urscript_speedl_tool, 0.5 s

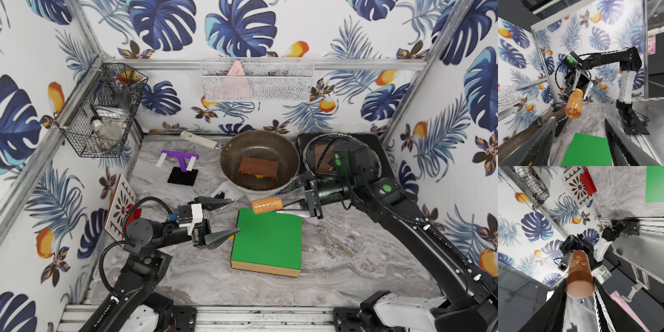R 78 540 321, -96 25 -11, 27 79 -55, 34. L -36 541 285, 96 -21 18, 22 20 -95, 65. Camera 902, 1 78 62, 100 -1 0

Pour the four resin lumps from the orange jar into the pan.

speedl(in_tool([-0.010, 0.005, 0.023, -0.06, -0.06, 0.00]), a=5) # right
rq_move(255) # right
speedl(in_tool([0.000, 0.000, 0.000, 0.00, 0.00, 0.00]), a=5) # left
rq_move(79) # left
